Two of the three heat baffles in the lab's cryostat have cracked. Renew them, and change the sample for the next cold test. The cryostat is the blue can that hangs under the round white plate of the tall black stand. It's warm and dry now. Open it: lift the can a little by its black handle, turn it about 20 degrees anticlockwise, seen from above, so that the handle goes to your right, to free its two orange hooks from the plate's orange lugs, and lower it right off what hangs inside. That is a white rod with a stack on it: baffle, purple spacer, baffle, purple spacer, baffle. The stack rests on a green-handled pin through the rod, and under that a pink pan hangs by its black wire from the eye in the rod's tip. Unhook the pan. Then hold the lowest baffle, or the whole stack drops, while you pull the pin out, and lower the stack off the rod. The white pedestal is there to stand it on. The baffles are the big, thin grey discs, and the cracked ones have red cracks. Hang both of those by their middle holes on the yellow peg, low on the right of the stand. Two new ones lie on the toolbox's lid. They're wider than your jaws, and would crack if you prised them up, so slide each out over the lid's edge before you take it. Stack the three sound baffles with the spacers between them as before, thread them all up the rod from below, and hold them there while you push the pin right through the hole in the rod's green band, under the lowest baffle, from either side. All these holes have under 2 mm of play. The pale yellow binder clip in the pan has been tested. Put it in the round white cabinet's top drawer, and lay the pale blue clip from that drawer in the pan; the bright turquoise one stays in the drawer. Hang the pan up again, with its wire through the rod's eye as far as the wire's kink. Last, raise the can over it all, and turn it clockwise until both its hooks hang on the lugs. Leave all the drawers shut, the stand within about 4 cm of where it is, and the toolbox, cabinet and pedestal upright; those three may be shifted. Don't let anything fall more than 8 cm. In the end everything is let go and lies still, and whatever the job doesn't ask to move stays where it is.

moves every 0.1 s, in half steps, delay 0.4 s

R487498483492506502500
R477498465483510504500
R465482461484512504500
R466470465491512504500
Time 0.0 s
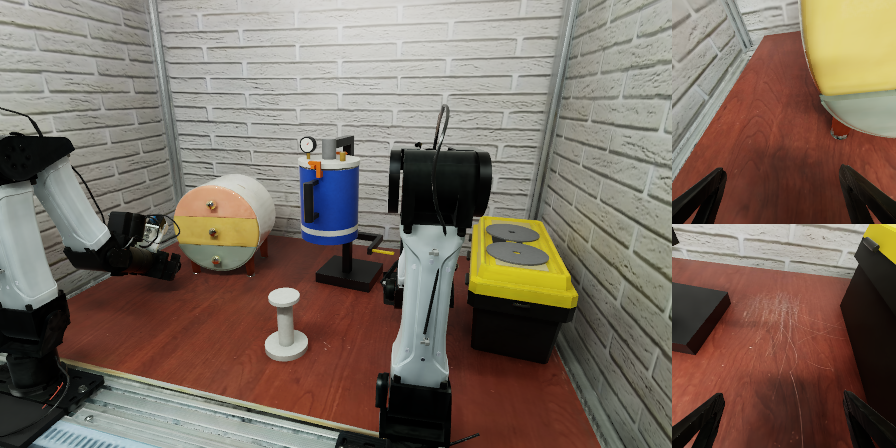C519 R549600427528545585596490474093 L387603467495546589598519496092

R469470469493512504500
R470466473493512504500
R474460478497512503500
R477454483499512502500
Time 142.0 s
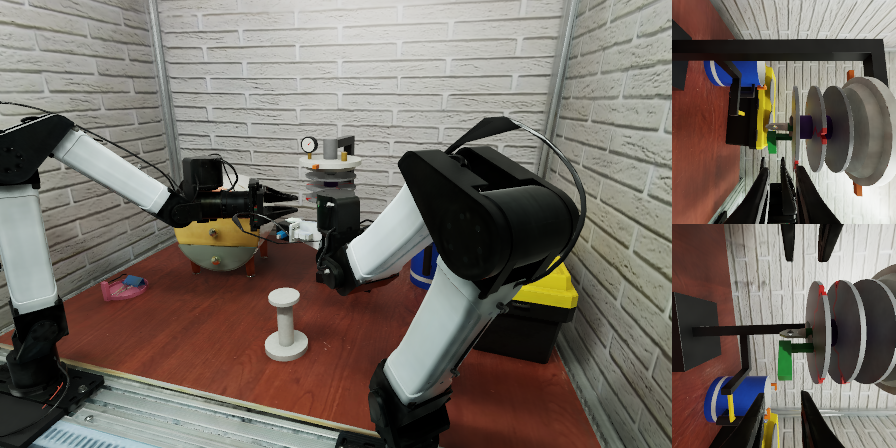C519 R505559425505503600505400502027 L481552437598505520505400502020

R500502492 L502494501
R500500494 L502500500
R501496496
R501492498 L500504500
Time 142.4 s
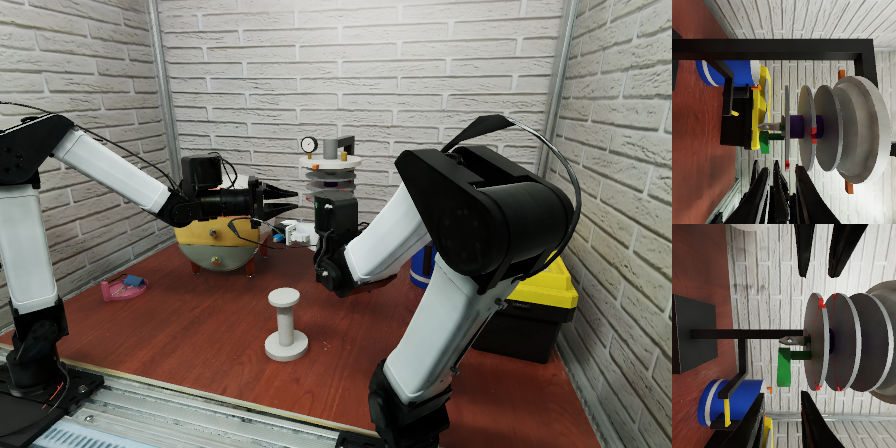C519 R503558425504501600501400501027 L481550437598502520502400501020

R501494498
R501496498
R500500500
hold
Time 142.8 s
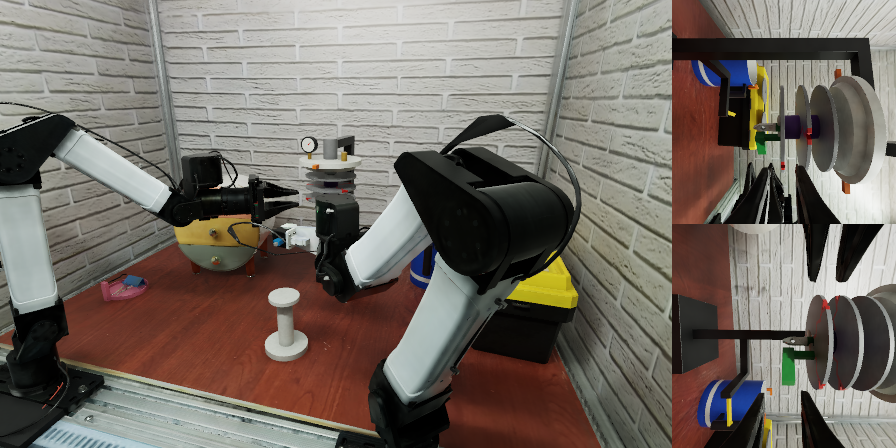C519 R503559424502501600500400501027 L482549437598501520501400501020

hold
L500504500
L500506500
L500506500
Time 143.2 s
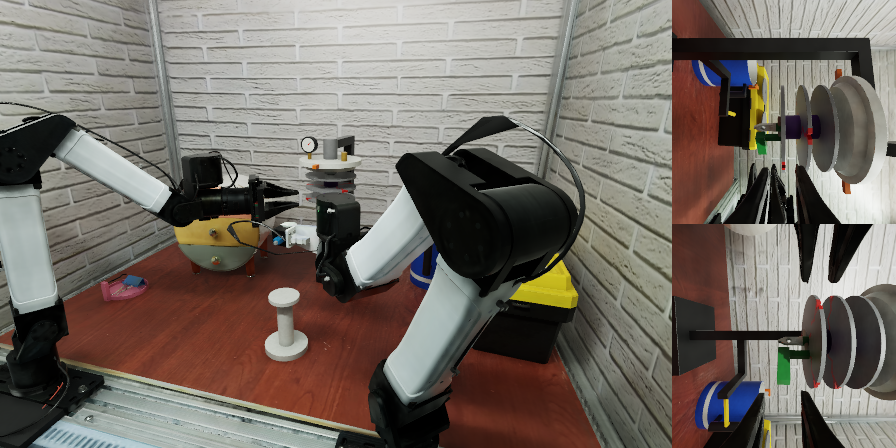C519 R503558424502499600501400499027 L482549437598501520501400501020

L500506500
L500504498
L500504498
L500504498
L498504500
L498506500
L498506500
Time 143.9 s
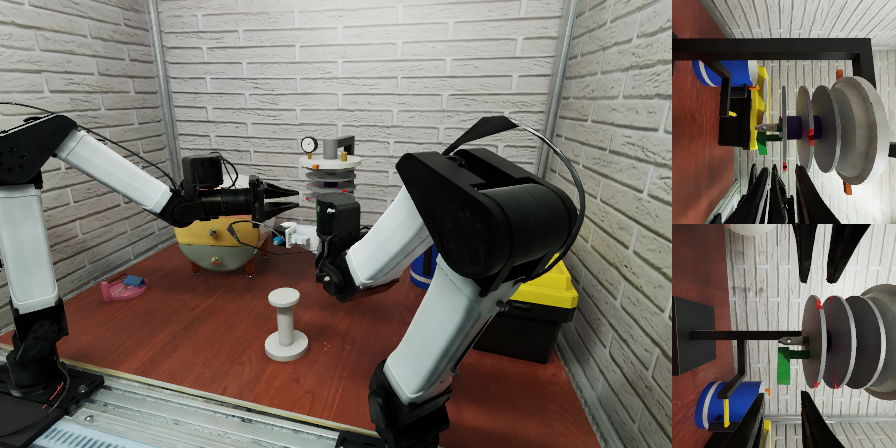C519 R503558424502499600501400499027 L482550438598501520501400501020

L498506500
L498506500
L498506500
L498506500
L500504500
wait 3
R494496510499496504500 L507500502499498502500
R491494521498490509500 L515500502499494502500
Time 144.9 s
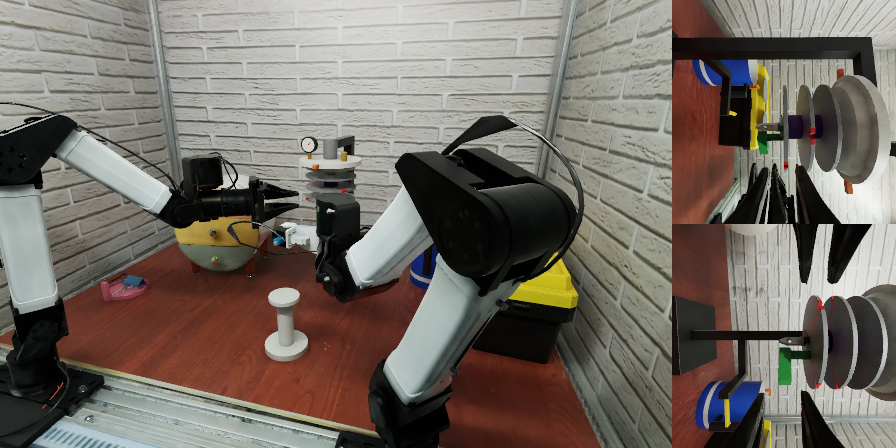C519 R503558424502499600501400499027 L482550437598501519501400501020

R492492527498492509500 L521500503
R493484529502494508500 L528498503
R490484525503494505500 L527492510
R492486525503496503500 L526484514
R494484524505496503500 L524480514
R493480522505496505500 L524482514
R494478518507496504500 L524482512
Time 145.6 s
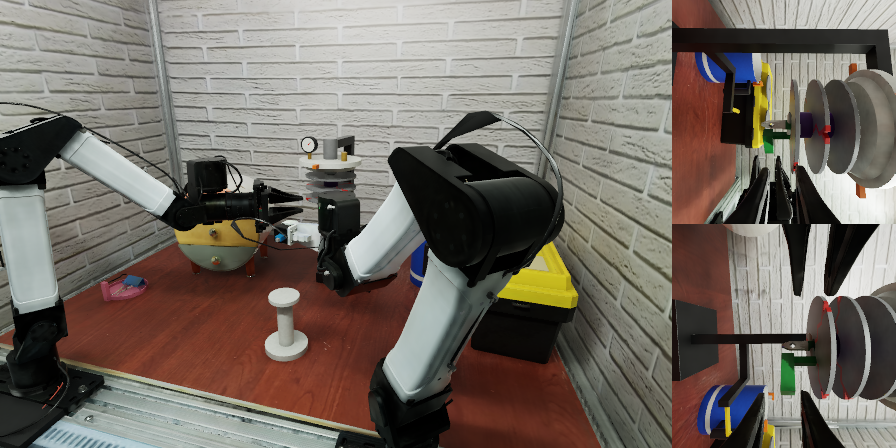C519 R503559428501502600503400502027 L485552436598503519503400503020

R494478518505496505500 L528480511501498498500
R496480517505498505500 L531480507
R497480519505498503500 L532478504
R495482514505498503500 L530480503
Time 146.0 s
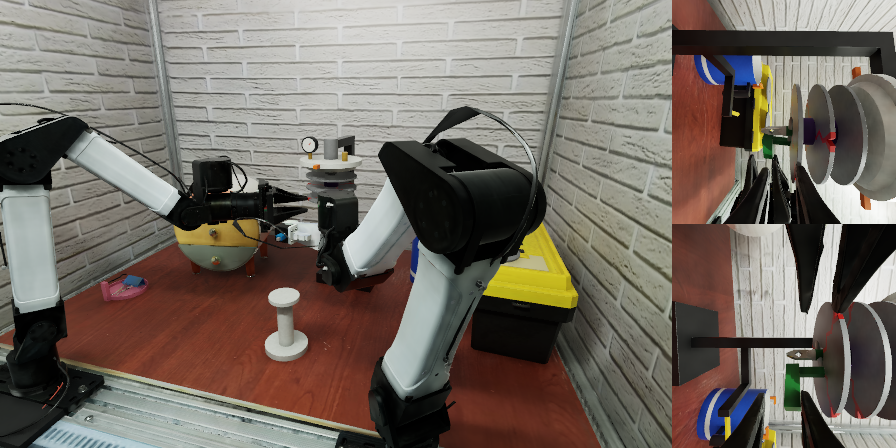C519 R503560431500503600503400503027 L486552437598503520503400503020

R496482509505498503500 L524480498
R495482505507498502500 L520482497
R495482505507498502500 L519482495
R495480505507498502500 L519482493
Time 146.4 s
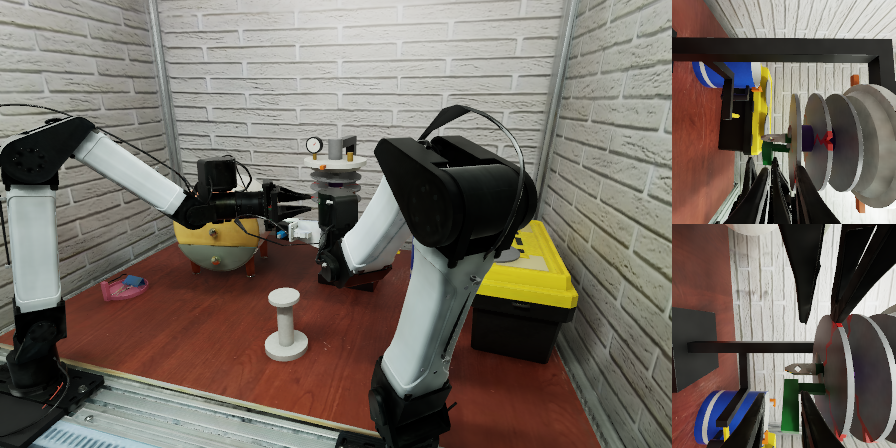C519 R503560433500503600503400503027 L489552439598503521502400502020

R495480505507498502500 L519482493
R495482503505498503500 L518482491
R497486503 L515484488501506498500
R498494500 L515486488503506497500
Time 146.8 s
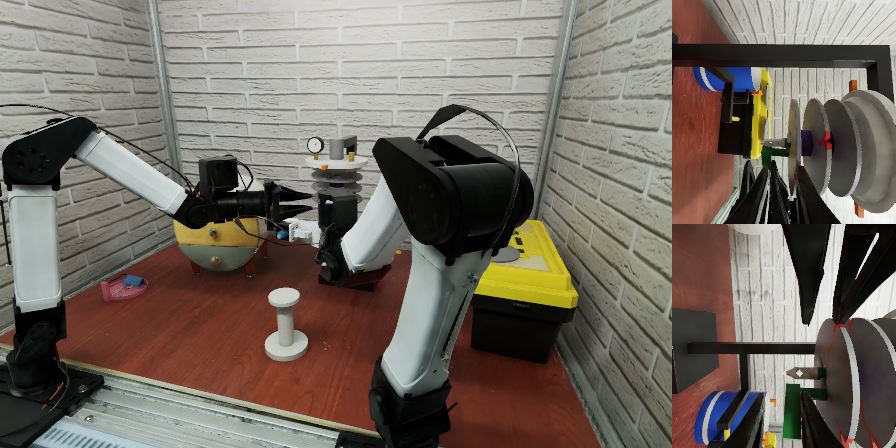C519 R503560433500503600503400503027 L489552440597503523502400502020

L515486486503506497500
L515486486503506497500
L513486486501506498500
L511488487
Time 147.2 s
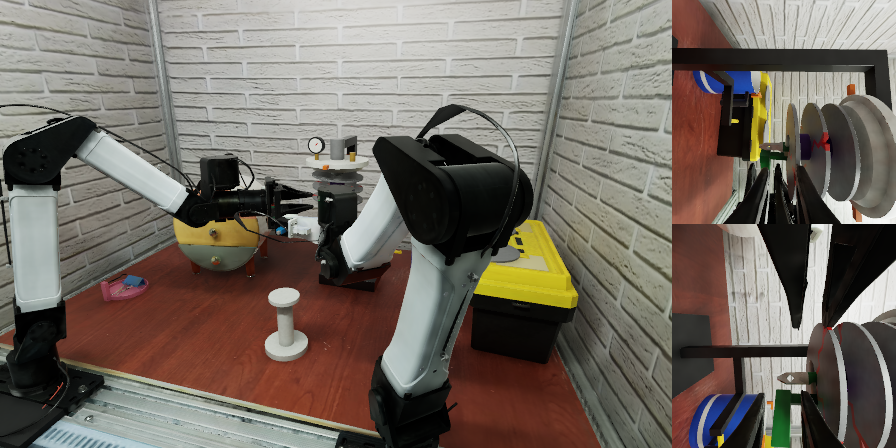C519 R502558434500501600504400501027 L489551441597503524502400503020

L508492490
L504494493
L503496495
L501498496
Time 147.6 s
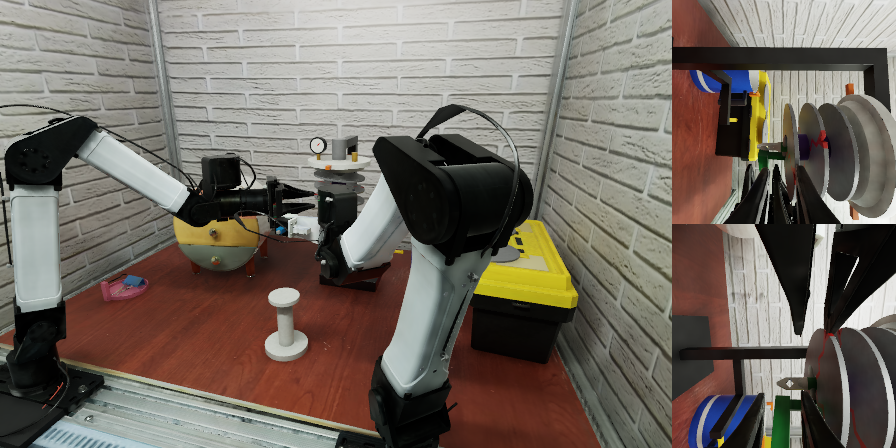C519 R502558434499501600504400501027 L490551440597502523502400502020

L501498496
L501498496
L501498496
L501498496
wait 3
R502500500500500500473 L501498498500502500479
R500500500500500500473 L500500498500502500479
R502500500500500500490 L500504498500500502493
L498510500
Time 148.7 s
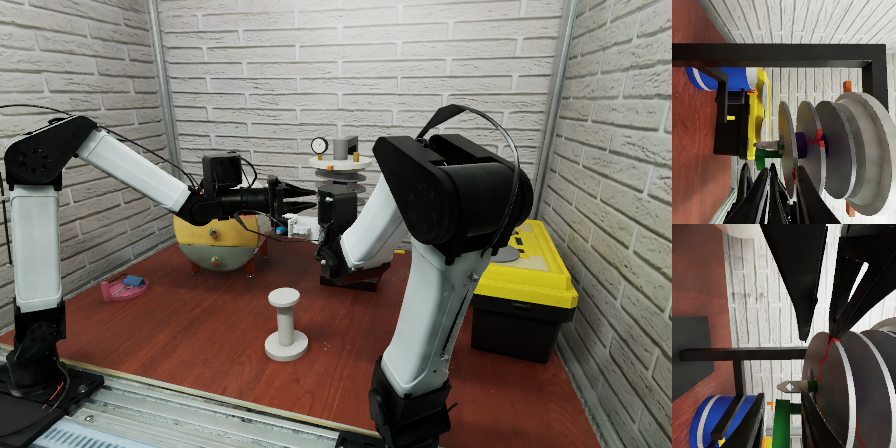C519 R502558434499501600504400501027 L491550439598502522501400502020

L498510500
L498508500
L498508500
L498508500
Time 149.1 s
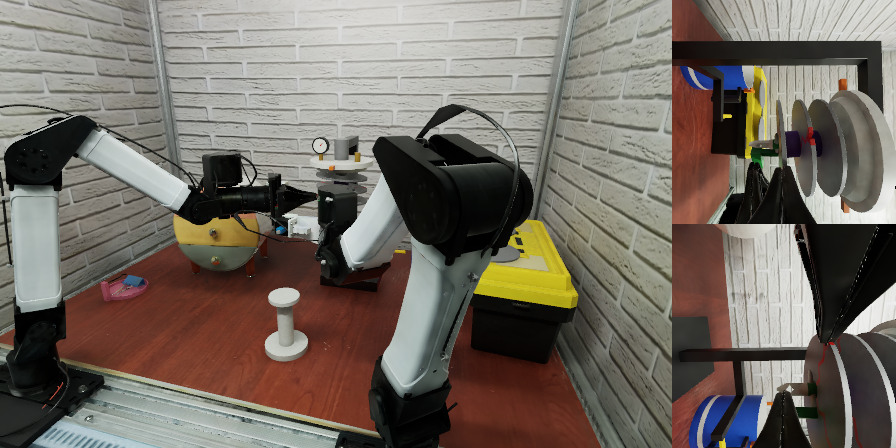C519 R502558434499501600504400501000 L492549439598501521501400501000

L498508500
L498508500
L498508500
L498508500
L498508500
L498508500
L496508501
L496508501
L496508501
L497506503
L499502502
L497498505
L497498505
L497498503
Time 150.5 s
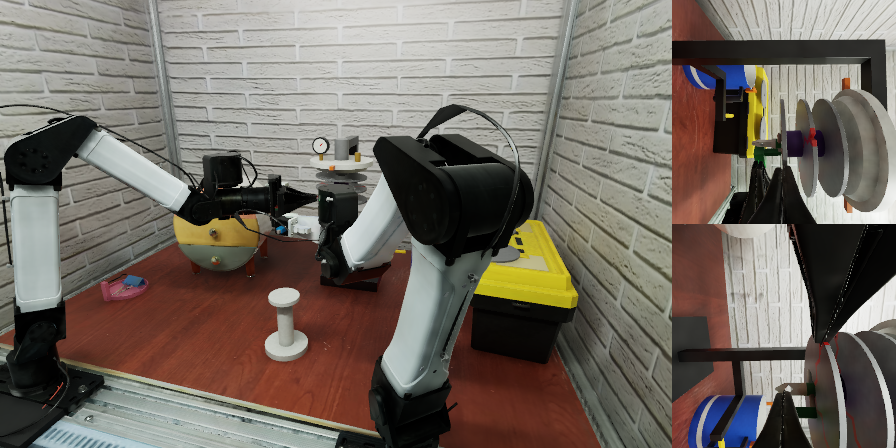C519 R502558434499501600504400501000 L492549439598502521501400501000

L499498502
L497498503
L497498503
L499498502
L499496502
L499496502
L499496502
R500500500500500500530 L499496502500500498520
R500500500500500500530 L499496502500500498520
R500500500500500500520 L499496502500500498515
L499494504
L496494507
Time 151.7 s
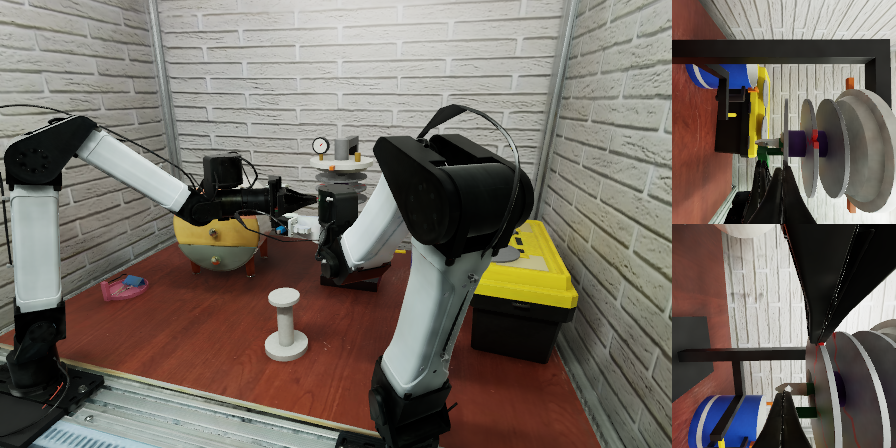C519 R502558434499501600504400501005 L492550438598502521502400502002

L496494507
R502502485500502498500 L496494507
R505504472501504496500 L497494505
R507506461500506494500 L494494501
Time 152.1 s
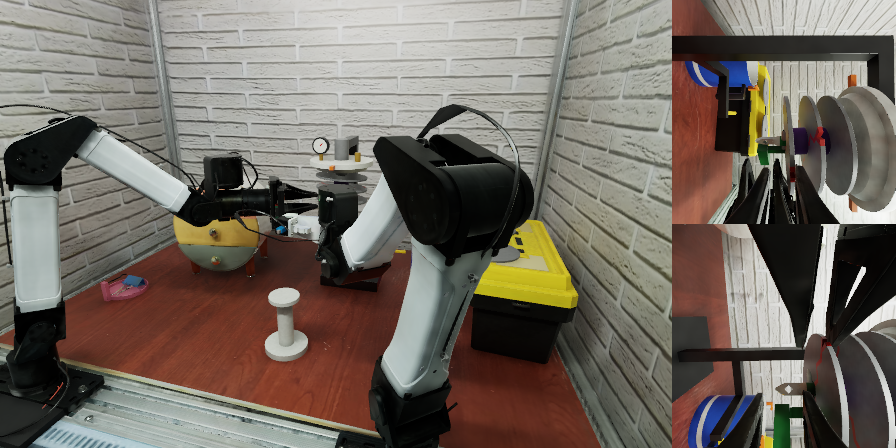C519 R502558434499501600504400501029 L492550438598503520502400502019

R504510458498506492500 L490494501
R503510470498506492500 L490494501
R502510475498504492500 L489496499
R502512477498504492500 L488494495
R498514476499502494500 L488492493
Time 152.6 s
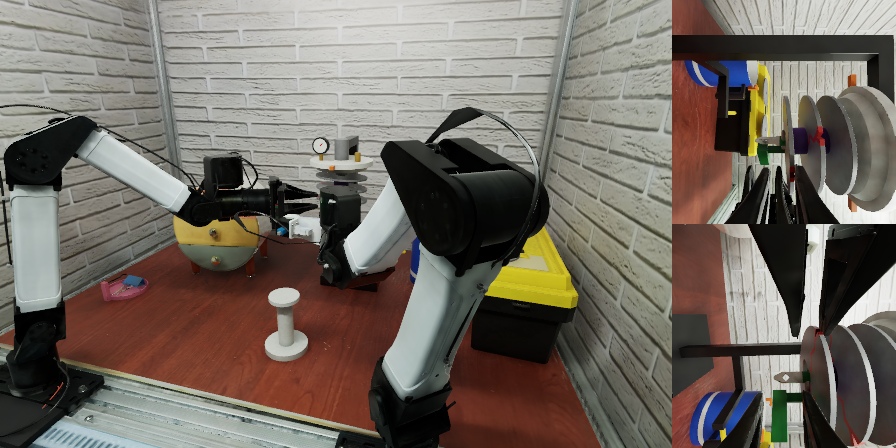C519 R503557430500499600504400499029 L492550438598503520502400502019

R499510480499502494500 L490490492
R501510487499502494500 L493488489501498498500
R502508493497504495500 L495488487
R501510496497504495500 L496490483
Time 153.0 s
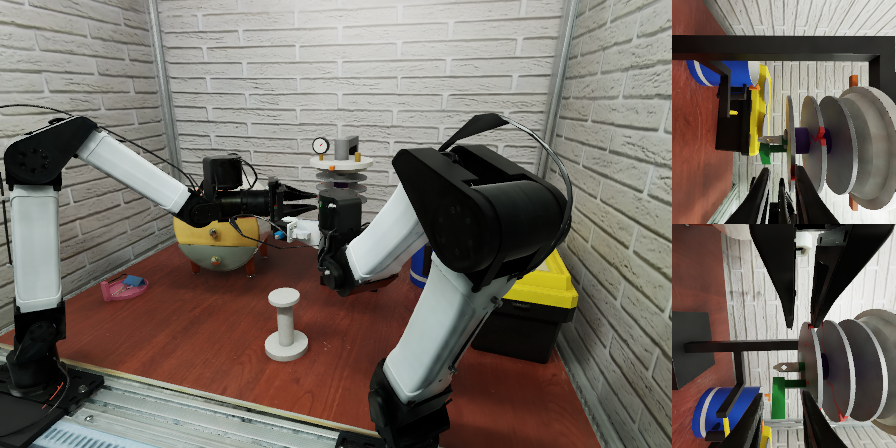C519 R503557426500499600504400499029 L491551438598503520502400502019

R501510498497502495500 L497490480
R501510498497502495500 L497488482
R501510498497502495500 L498488490
R501508498 L495488497
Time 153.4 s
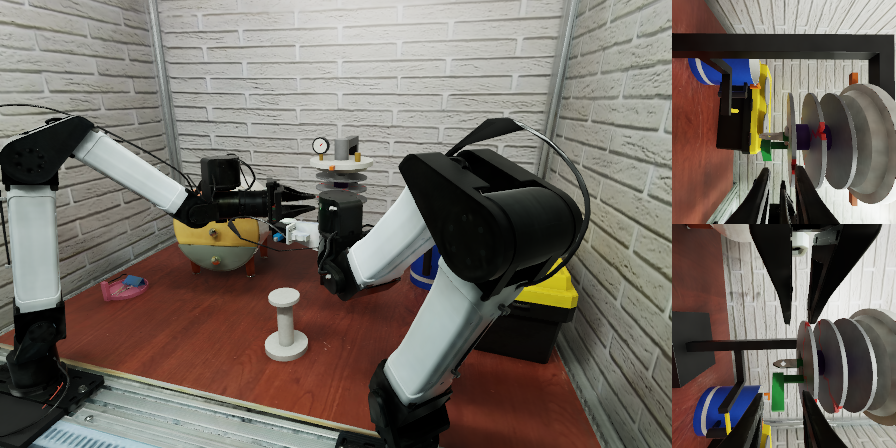C519 R503557424499498600504400498029 L491551437598503520503400503019

R500508498 L496490499
R500504498 L496488499
L496490499
L498490499
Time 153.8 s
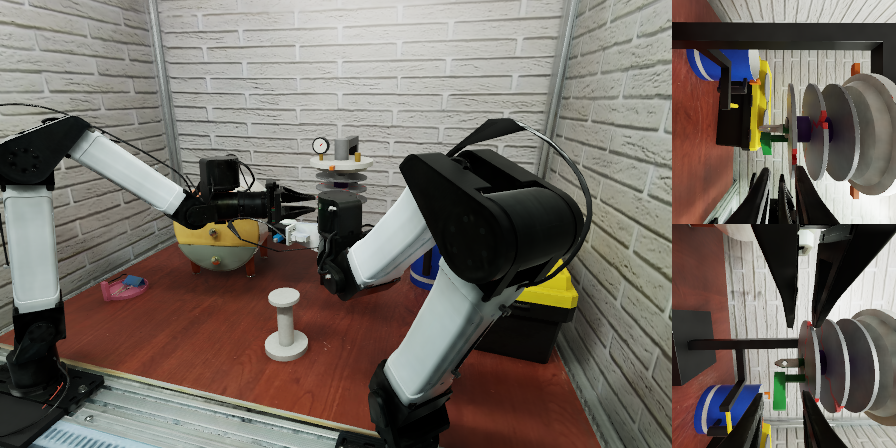C519 R503557424500499600502400499029 L491551434598503519503400502019

L500494498
hold
hold
hold
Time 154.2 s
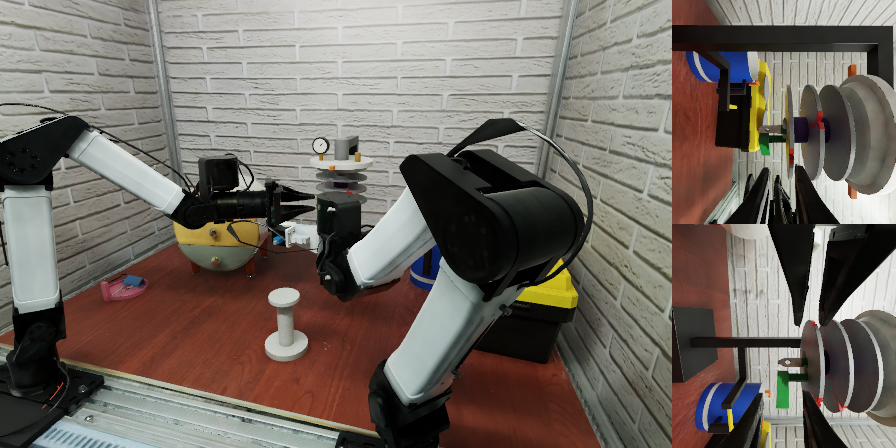C519 R503558424500500600501400500029 L490550434598502520502400502019

hold
hold
L500500502
L501498504
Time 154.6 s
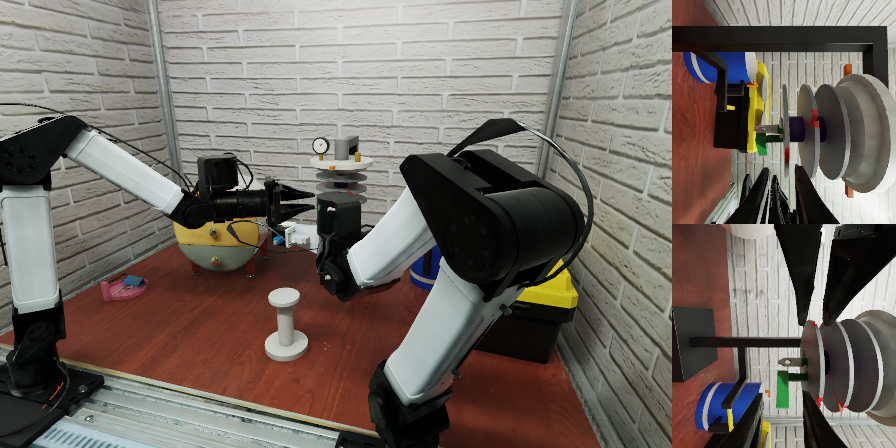C519 R503558424500500600501400500029 L490550434598502521501400502019

L503498505
L505496505
L508496506
L510496508
L512496507
L517496508
L519496510
L521498509
L517506510
L515512511
L513516511
L513516511
L513516511
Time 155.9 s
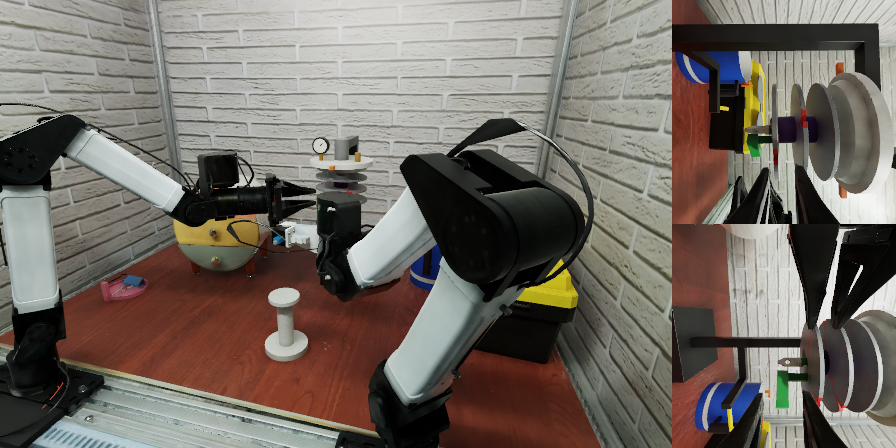C519 R503558424500500600501400500029 L491547434598500521500400500019

L511516510
L507510504
L502504501
hold
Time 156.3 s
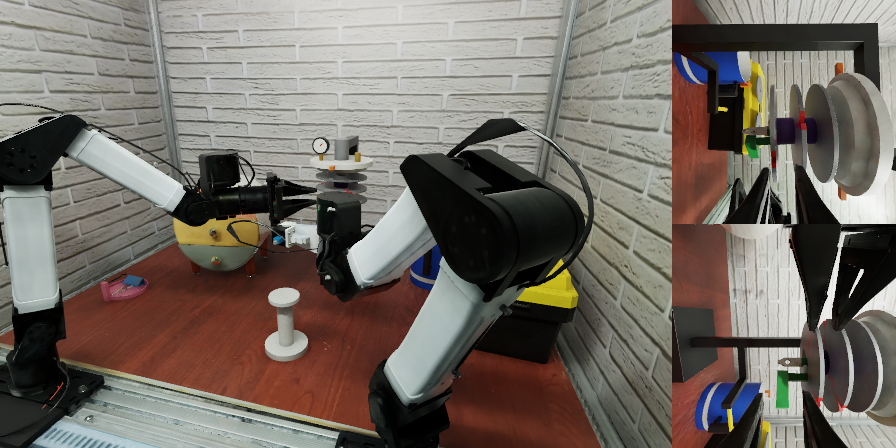C519 R503558424500500600501400500029 L492547435598500521500400500019

hold
hold
L504500501
L509500504
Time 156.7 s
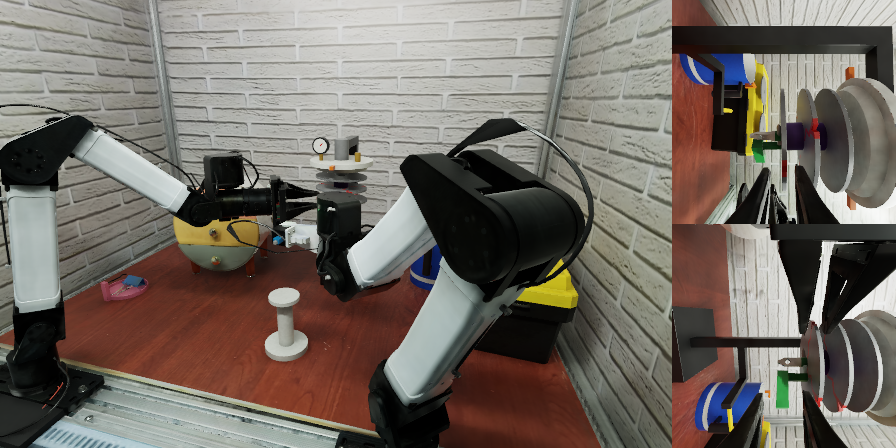C519 R503558424500500600501400500029 L493549435598502521502400502019

L514502505
L514504505
L513506503
L513504503
L511502501
L504502501
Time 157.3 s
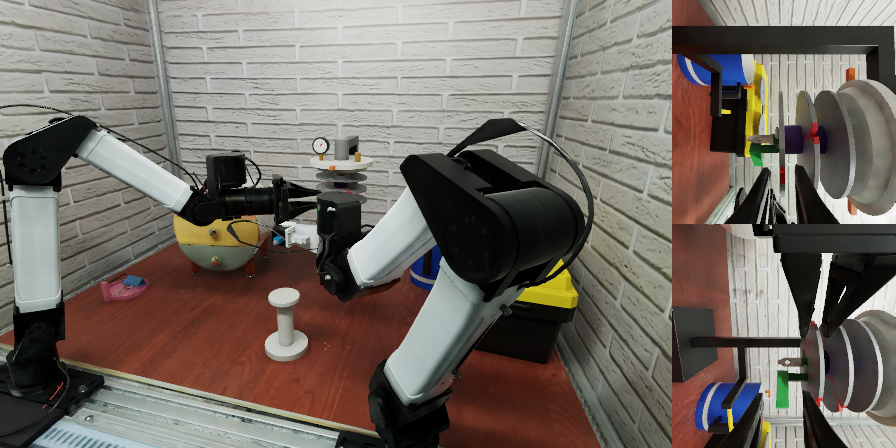C519 R503558424500500600501400500029 L494549436598502521501400502019

hold
hold
hold
L500502500500500500480
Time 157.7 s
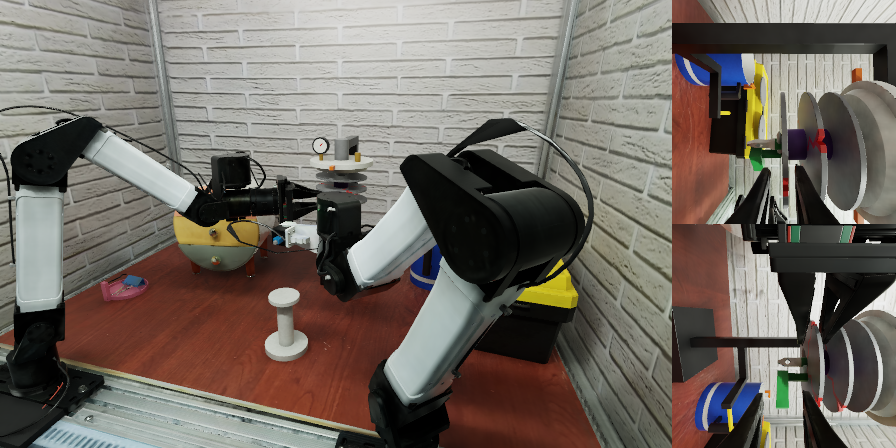C519 R503558424500500600501400500029 L496549436598502520501400502019

L500502500500500500480
L500502500500500500493
hold
hold
hold
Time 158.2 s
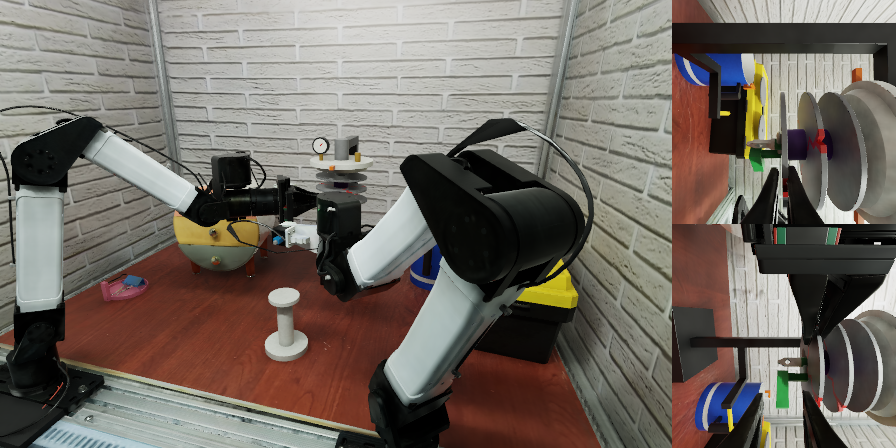C519 R503558424500500600501400500029 L497549436598502521501400502005

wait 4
L496502501
L492502502
L488502503
L486502503
L484502504
L481502505
L477502506500502500497
L475502508
L473502509
L471502509
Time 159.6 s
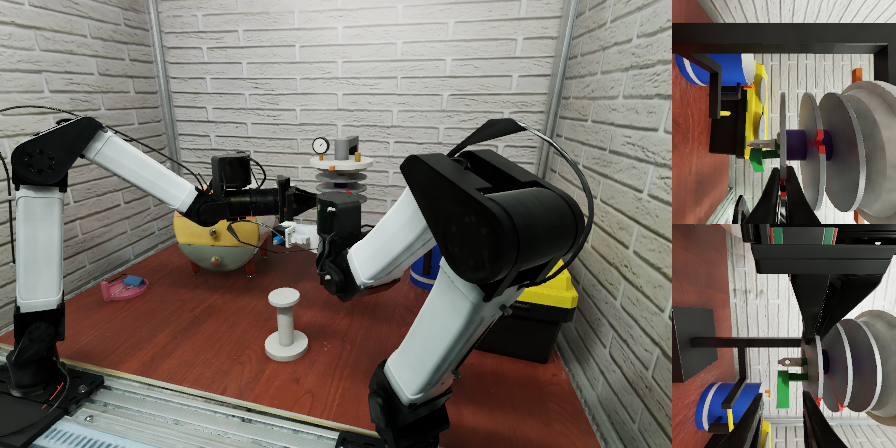C519 R503558424500500600501400500029 L496549436598502520501400502004

L468502512
L465502515
L467502515
L469502514
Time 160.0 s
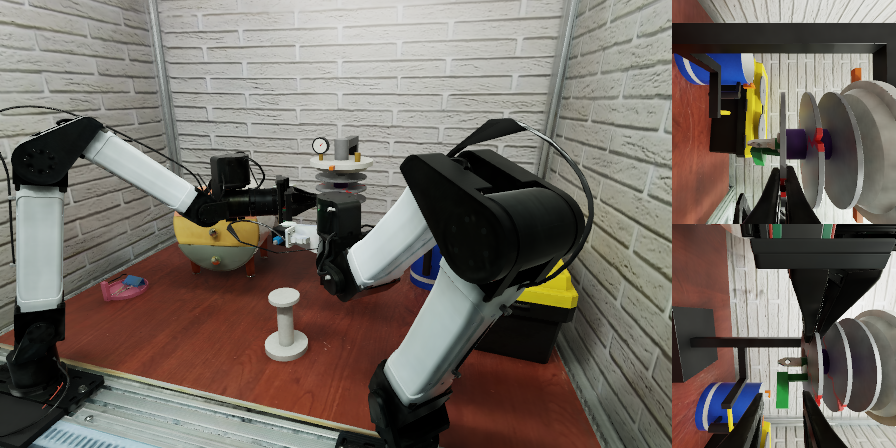C519 R503558424500500600501400500029 L496549436598501519501400501004

L472502511
L472502511499494502497
L472502513499494502497
L476502510499494502497
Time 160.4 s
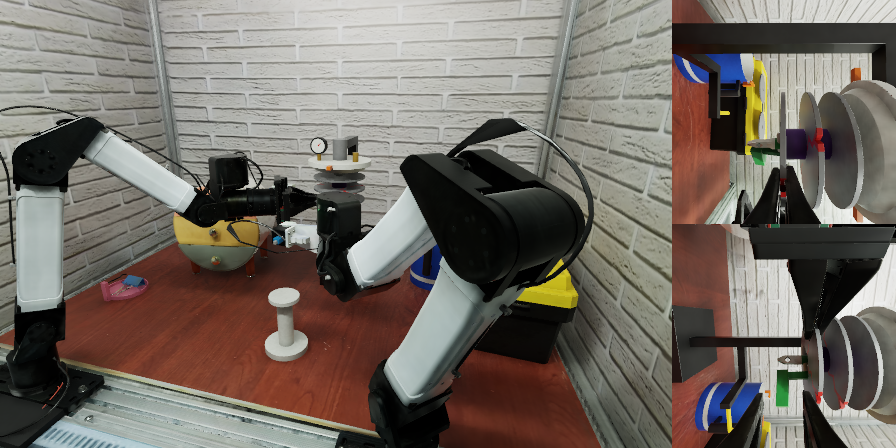C519 R503558424500500600501400500029 L495550436598501517501400501004

L478502512499494502497
L482502511499494502497
L485502512
L488502511
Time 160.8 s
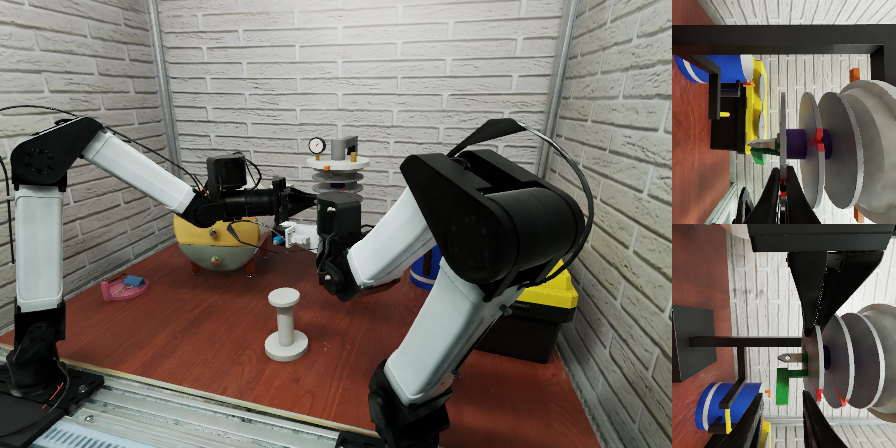C519 R503558424500500600501400500029 L494550436599500517500400501004

L490502511
L491502513
L490502511
L493502512
